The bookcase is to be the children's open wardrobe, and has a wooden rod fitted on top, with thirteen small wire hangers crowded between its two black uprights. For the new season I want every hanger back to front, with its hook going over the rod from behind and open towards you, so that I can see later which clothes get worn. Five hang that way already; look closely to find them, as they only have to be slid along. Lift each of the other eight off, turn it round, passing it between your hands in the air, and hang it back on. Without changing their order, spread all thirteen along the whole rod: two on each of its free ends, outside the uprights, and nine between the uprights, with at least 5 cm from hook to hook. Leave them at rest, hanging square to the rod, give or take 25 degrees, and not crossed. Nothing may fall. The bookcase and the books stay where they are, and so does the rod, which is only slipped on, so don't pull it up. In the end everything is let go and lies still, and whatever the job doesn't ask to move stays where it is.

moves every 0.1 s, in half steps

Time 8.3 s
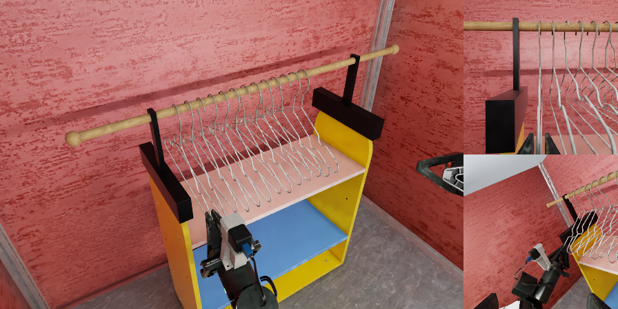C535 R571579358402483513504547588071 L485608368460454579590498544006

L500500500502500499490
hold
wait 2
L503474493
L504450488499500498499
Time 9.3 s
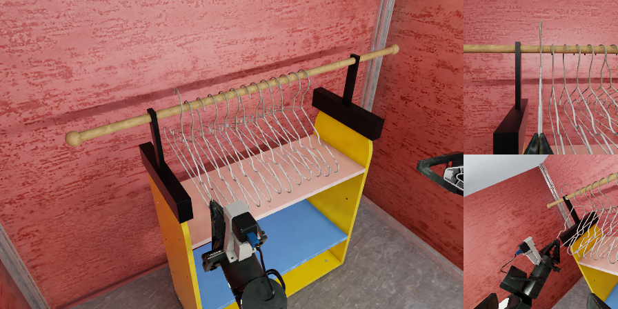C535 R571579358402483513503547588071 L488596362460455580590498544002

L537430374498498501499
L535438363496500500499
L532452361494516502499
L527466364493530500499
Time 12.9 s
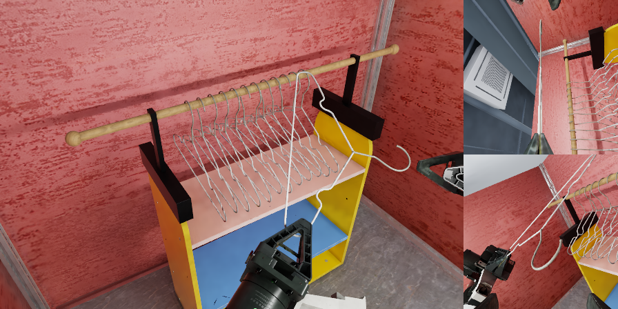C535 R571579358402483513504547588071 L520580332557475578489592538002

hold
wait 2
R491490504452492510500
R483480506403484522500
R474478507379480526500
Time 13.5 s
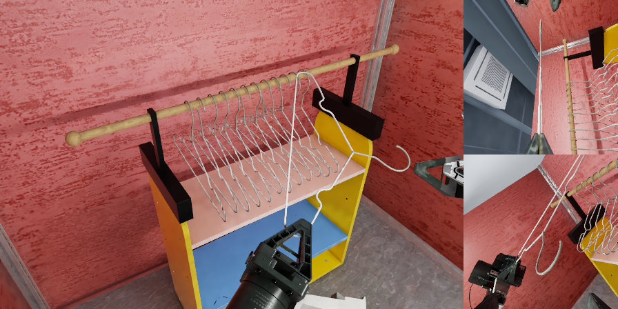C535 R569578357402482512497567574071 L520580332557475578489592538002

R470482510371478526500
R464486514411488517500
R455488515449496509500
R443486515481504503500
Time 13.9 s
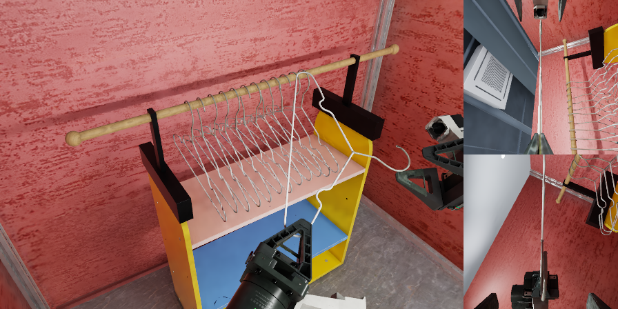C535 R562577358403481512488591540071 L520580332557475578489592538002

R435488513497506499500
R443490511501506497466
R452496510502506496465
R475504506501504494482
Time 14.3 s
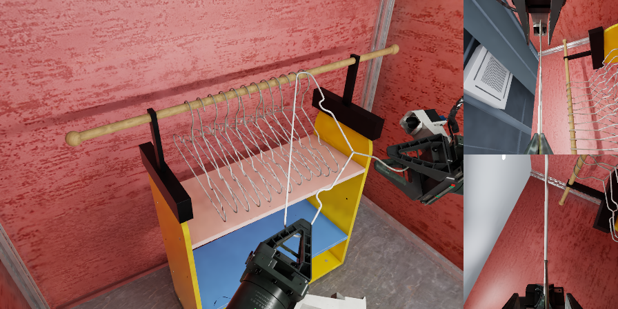C535 R552574359403481512487591538036 L520580332557475578489592538002

R495510503500502496500
R504512502500502496464
R506510501501502497464
R504510500501500497487
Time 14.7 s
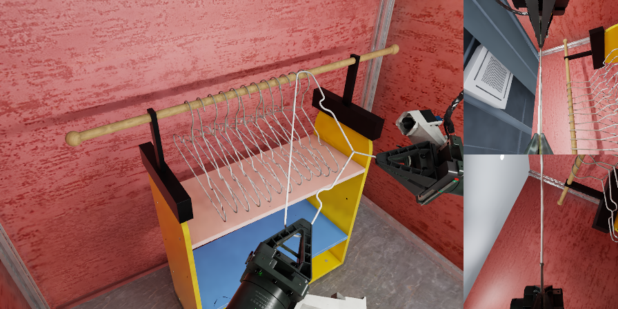C535 R551575359403481513487592538002 L520580332557474578489592538002

R504508500
R504506500
R504506500
R504506500 L501500502497500499540
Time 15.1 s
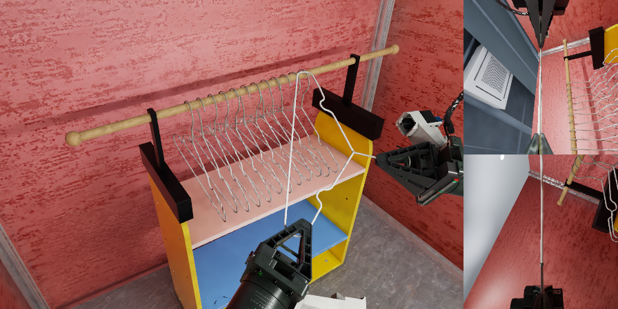C535 R551575359403481513487592538002 L520580332557474578489592538009

R504506500 L500500500499500498540
R504502500 L498500501499500498528
R504498500
R504496500
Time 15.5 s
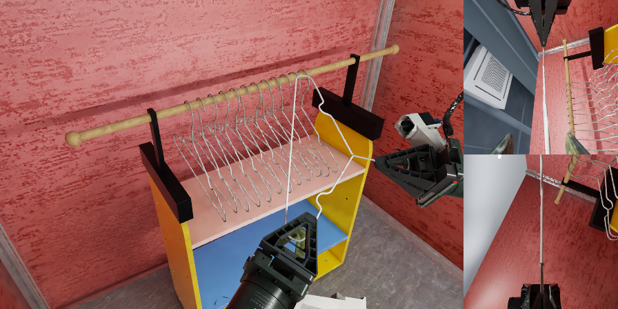C535 R551576359402483513489592538002 L520580332557475578489592538044

R504494500
R503494498
R502496499
R536506493512502500499 L488508470499504503526
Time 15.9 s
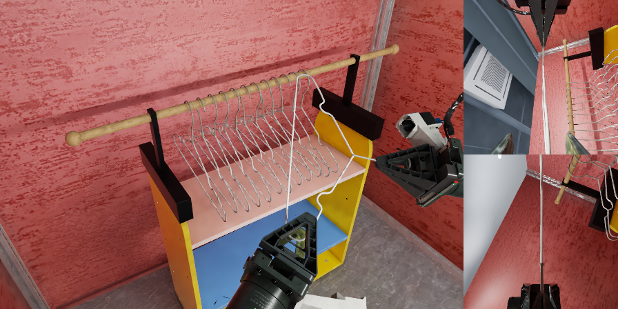C535 R551576359402483513489592538002 L520580332557474578489592538050

R572514489522504498499 L475518440499510503526
R574512490544508495499 L470520439499506503513
R559496488562510496499 L485512448500506504500
R522494490599516491499 L504500466502508506500
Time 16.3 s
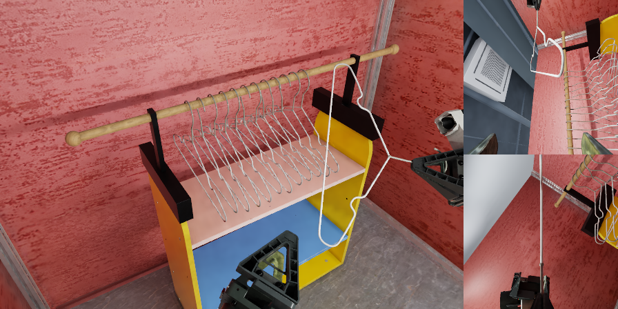C535 R565576357403481514492581558002 L513582325554473580489592538069

R491508504627526483499 L508504483499508506500
R476516511648534476499 L507510496497508502500
R479514511663536476499 L503512501496506500500
R483512511666536476499 L499514503496504500500
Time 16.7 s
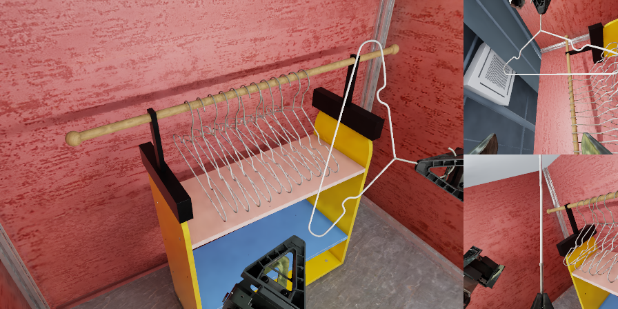C535 R565576357403480514509524597002 L514581323556473578488591540069

R485512510664536478499 L499514506496504500500
R485510510662536479499 L498512504
R488504508662534479499 L499508503
R493496504663534480499
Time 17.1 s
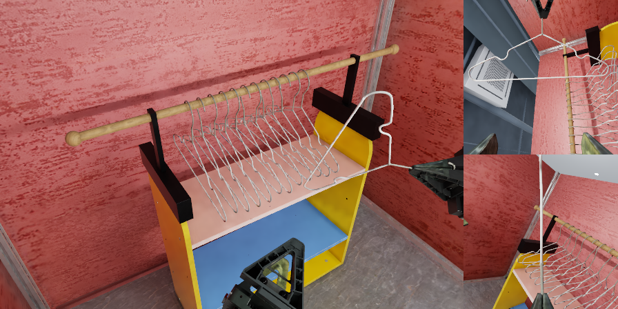C535 R564577357403481514522447582002 L514582323557474578488591539069

R493496504662534481499
R494496506656532483499
R493496504648530483499
R493494504605522489499
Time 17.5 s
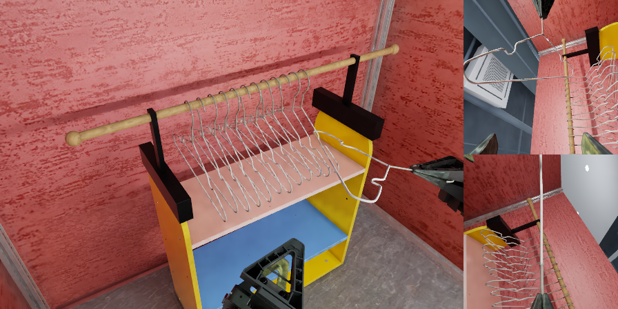C535 R564577357403481513521404520002 L514583323557475578488592538069

R494492502566512495499
R494492502533506500499
R494492502517502501499
R493492504508502502499
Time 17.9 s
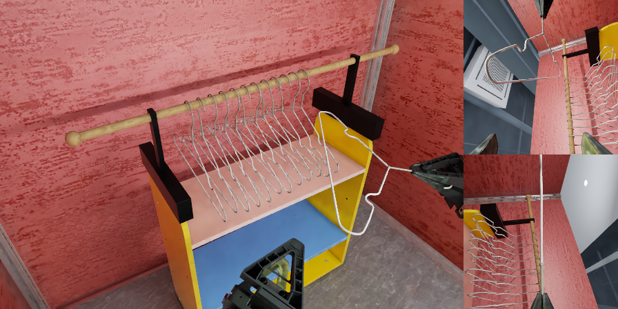C535 R564577356403481512519402499002 L514583323557475578488592538069

R493492504
R493492504
R493492504
R495494503
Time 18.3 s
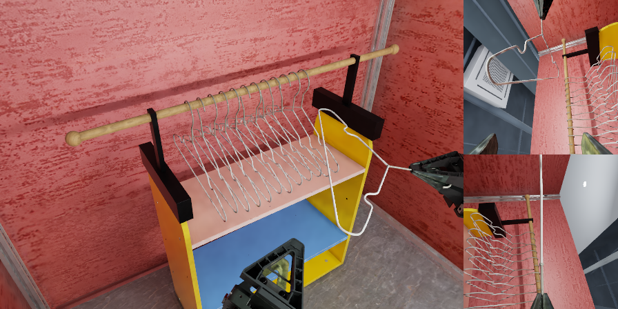C535 R564577357403480512519402497002 L514583323557475578488592538069

R498496504
hold
hold
hold
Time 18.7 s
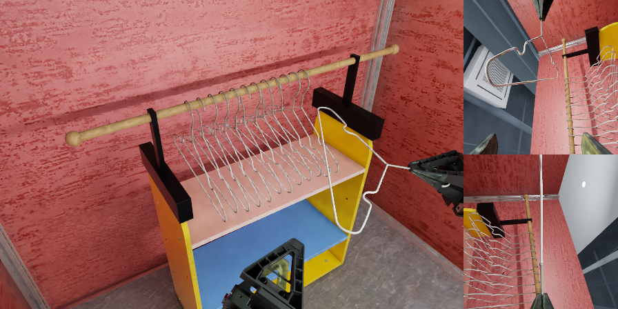C535 R564576357403480511520402497002 L514583323557475578488592538069

hold
hold
hold
hold
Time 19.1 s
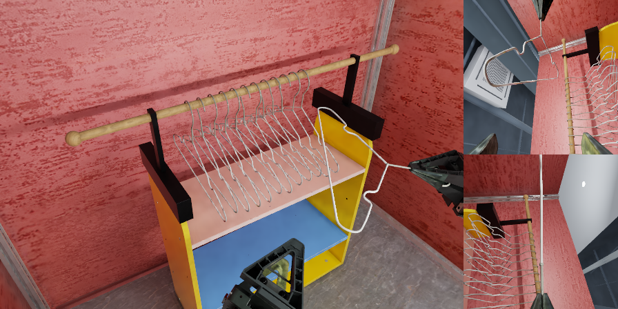C535 R564576357403480511520402498002 L514583323557475578488592539069

R501500502537508498499
R501498502574514493499
R499500503574514493499
R498506501559512493499
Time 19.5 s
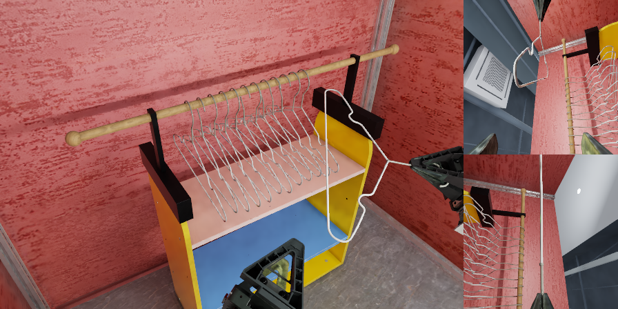C535 R564575357403478512518405473002 L514583323557475578488592539069

R496506498537506495499 L515518509496494498500
R496508498523502495499 L531536518493488497500
R494510499514500496499 L549538521494486499500
R494512499509498496499 L553532520498480504500
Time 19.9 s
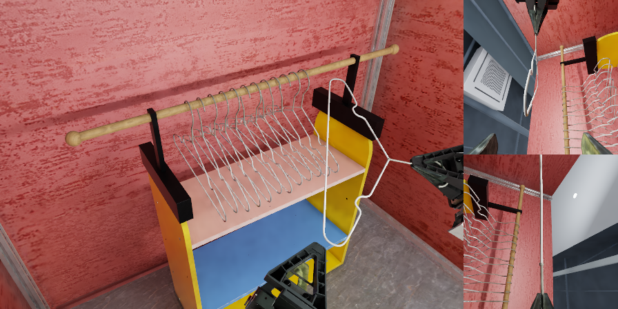C535 R564575358403477512517409463002 L523586324559475577490592537069

R493512497507498496499 L547512532500482504500
R493512497505498497499 L543490534505484504500
R493512497 L528474536507486503467
R496510498 L522462526511492502467
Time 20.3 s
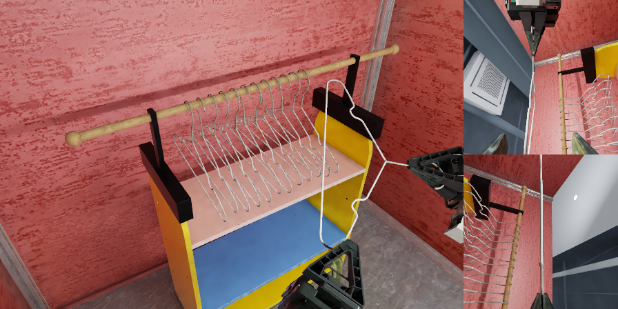C535 R563576358403478511516409461002 L533588328559477578489593536046

R501504494 L506468506510494501483
R503498493 L499474487509498499500
R506496494 L498478478509500499463
R505496497 L500474474511502498463
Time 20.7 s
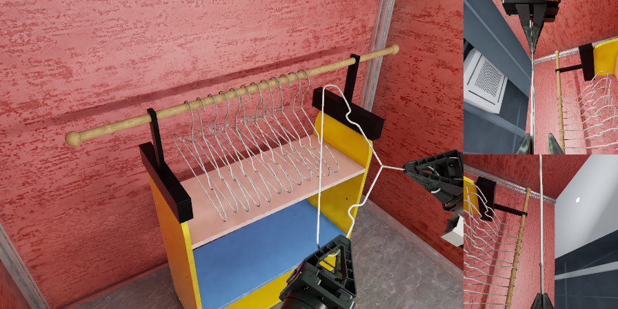C535 R562578358402481511514409461002 L533587331557477579488593536009

R508488497 L501480480509502499486
R509482496 L502488489
R511484498 L502490492
R511484498 L502490492
R511484498500502504540 L502490492
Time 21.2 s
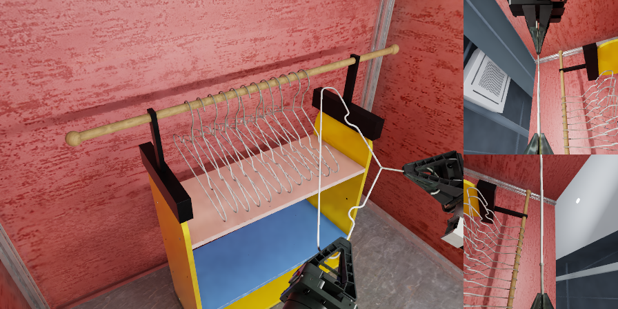C535 R562578357402480510515409462009 L533586330557476578488592537002

R511486498500502504540 L502490492
R507490500501502502527 L502492492
R496510505 L502492492
R487516509496500493500 L500494496
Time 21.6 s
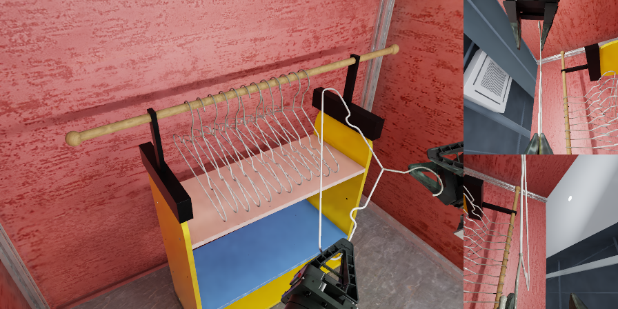C535 R566574356404475510519411459043 L533586329558475578489592538002

R483522511495500492500
R483522511495500492500
R485522510496500493500
R526526495494496494527
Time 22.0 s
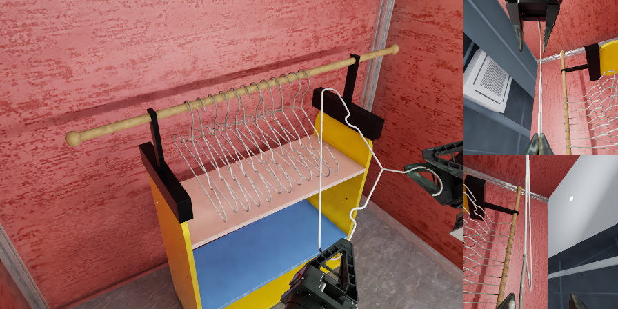C535 R565575357403476510518410460050 L533586329558475578489592538002

R567532478492490495527
R585538476482488495513 L484480501503506498499
R586530468473484498500 L465464501508512495499
R546518475443480504500 L449456488513512480499
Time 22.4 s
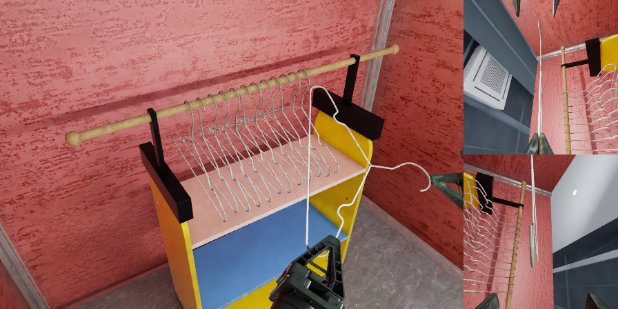C535 R579577356404476514518408466070 L527584330556473578491592538002

R505518492413476506500 L453454468520514468499
R477514501384470508500 L457472452521518444499
R465512508364468511500 L454472429526520426499
R472506504358468513500 L445474414531522408499
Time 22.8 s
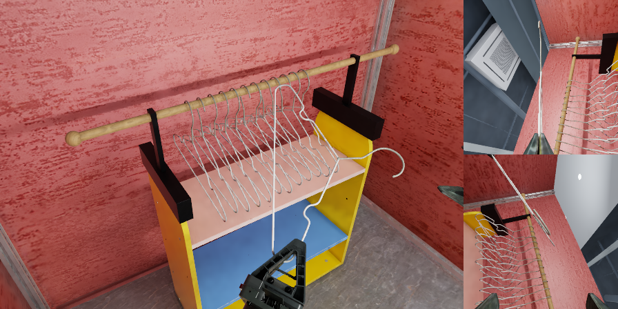C535 R578577356403477513525405518070 L517586328549456575518589541002

R482504502359470514500 L428472411535520396499
R489502498362470515500 L411484417533518386499
R491502494363470517500 L398494427532516380499
R489502490364468514500 L391504437528512377499
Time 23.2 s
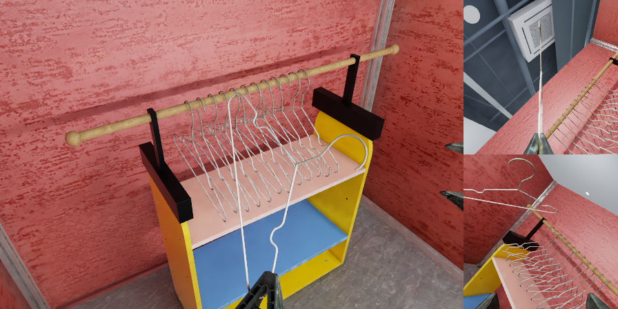C535 R576577357403478514525438575070 L506588318523429566561564547002

R488504493363468512500 L384516446522510376499
R488504496363470512500 L384528456517506379499
R486508497363470512500 L387540466512506383499
R488508496367470512500 L412534478506506410499
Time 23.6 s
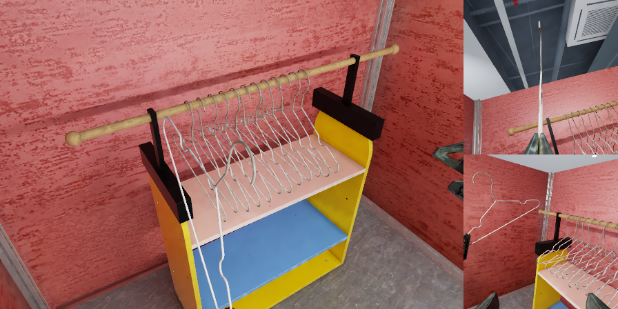C535 R575577357403480514515497599070 L494589308485419557587517547002

R488504496374472512500 L440526484504504440499
R490502495407478507500 L463520495499500465499
R491502494438484504500 L481518503497500481499
R492506495465490501500 L489516512494500487499
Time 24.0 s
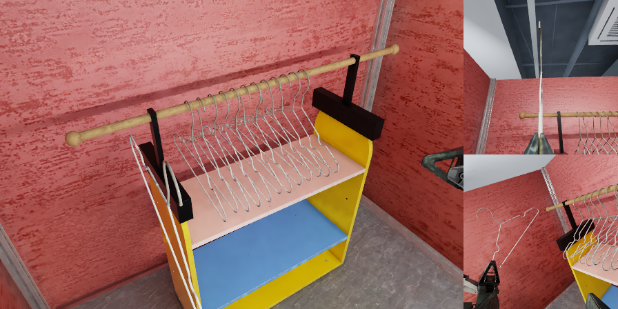C535 R572577358403482514505541591070 L488590305471421553589499546002

R492508495480494499500 L493514512493500493499
R499504491490496499500 L494514513492500495499
R499504491 L496514512493500497499
R499504491 L497510509494500499499
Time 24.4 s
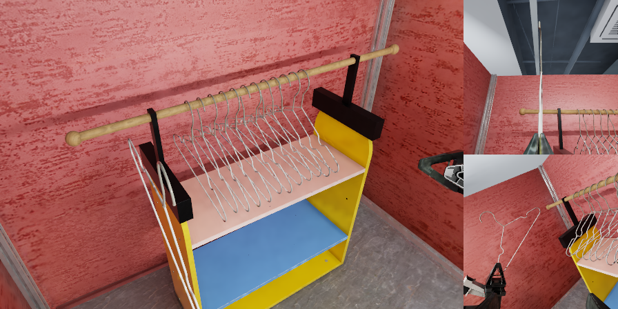C535 R572578358402483514504546588070 L488591306469422555589497546002

R500502493 L499508506
R501502494 L500506504
hold
hold
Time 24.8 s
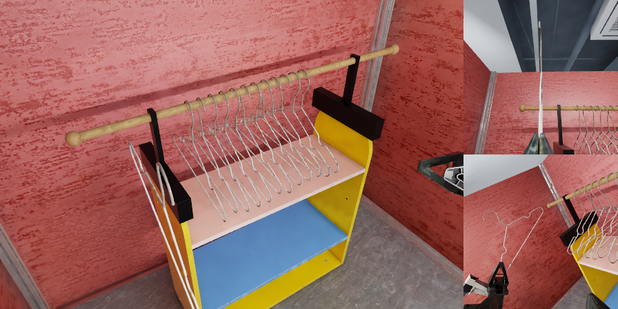C535 R572578357402483513504547588070 L487592307469423556589497546002

hold
hold
hold
hold
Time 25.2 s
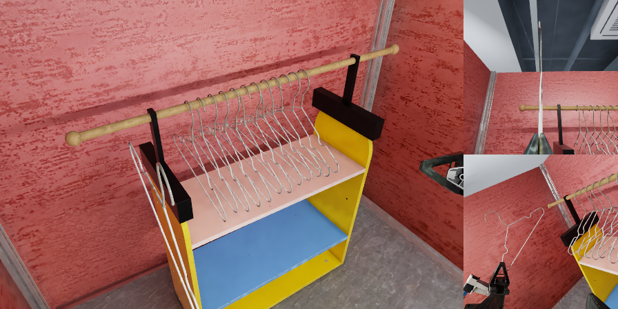C535 R572578357402483513503547588070 L487592307469423556589497546002

hold
hold
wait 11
L476516525487506494499
L454532551475512487499
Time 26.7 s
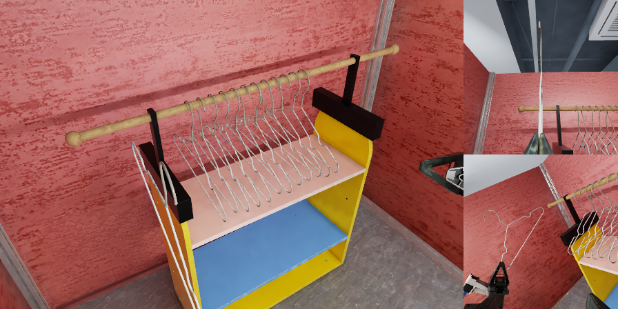C535 R572578357402483513504547588070 L486592307469424557589499546002

L425544565468508483499
L417548575463508479499
L424542582463504476499
L440532584465498479499
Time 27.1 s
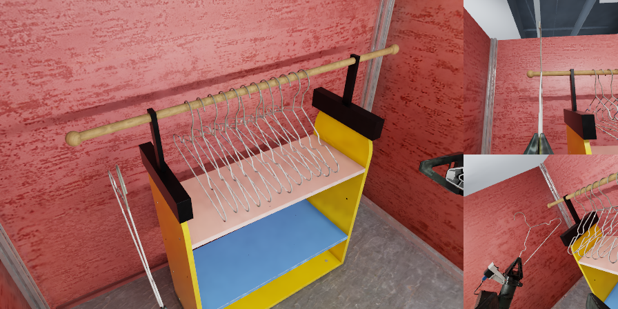C535 R572578357402483513504547588070 L472602320460441570588499548002

L452522588471498481499
L453518590472496482499
L451512579480494487499
L448506571486494490499
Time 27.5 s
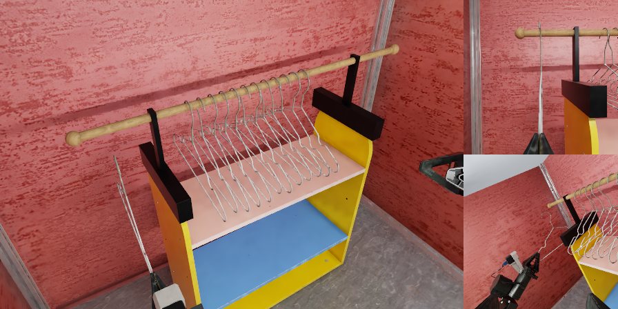C535 R572578357402483513504547588070 L464610338457460581589499546002

L455496553502494499499
L462480544513494506499
L461470547513494506499
L458458553510494505499
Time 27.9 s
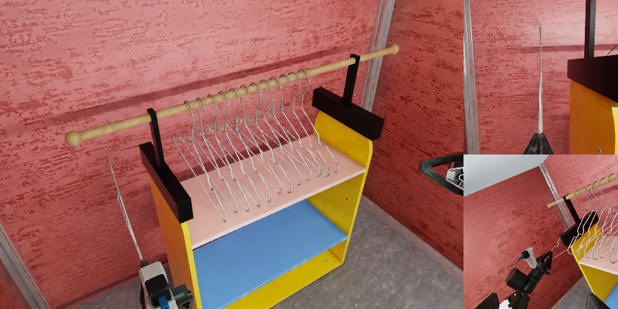C535 R572578357402483513504547588070 L456618351455467583588498547002

L458440556503494501499
L458430556497494495499
L469418537489494490499
L476422522481494486499
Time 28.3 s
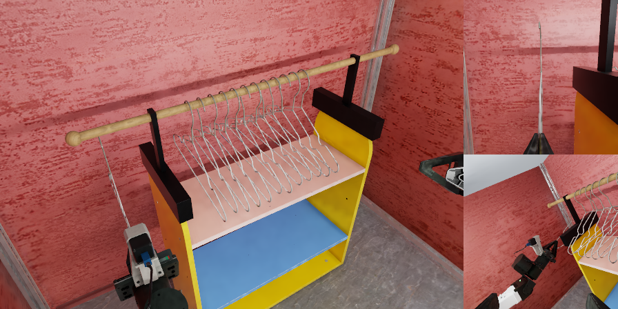C535 R572578357402483513504547588070 L450609361455472585588498547002

L492402495490494492499
L500386478502494499499
L507402467514496507499
L509418463526496514499
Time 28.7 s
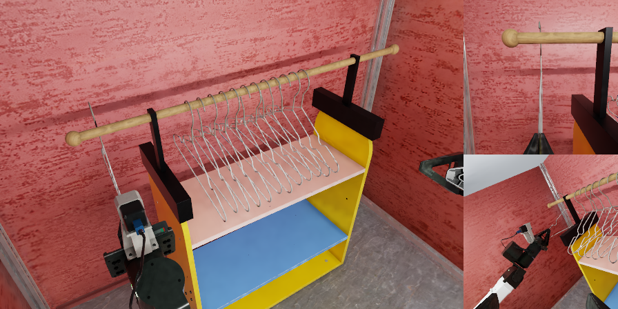C535 R572578357402483513504547588070 L451593359455470584588498547002

L503480475517496508499
L500516478509496503499
L500512478508496502499
L503484475509494503499
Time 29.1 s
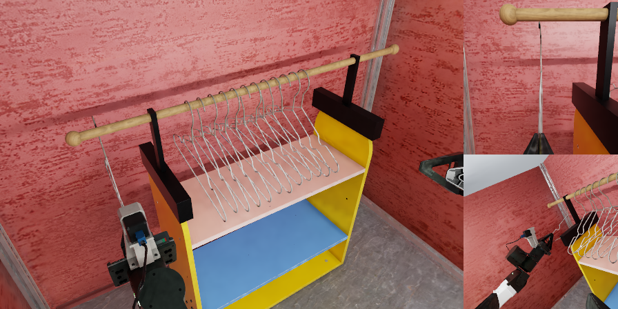C535 R572578357402483513504547588070 L451601360454472585588498547002

L505454471516494506499
L505448468517494508499
L507448470517496508499
L507450470516496506499
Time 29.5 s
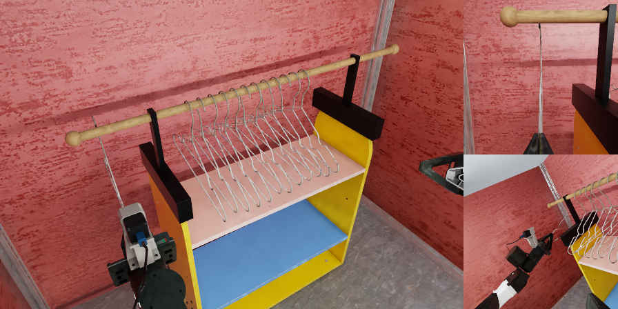C535 R572578357402483513504547588070 L451600360455470584588498547002

L513460458520496509499
L519474452523496509499
L516502459519496507499
L507522474512498504499
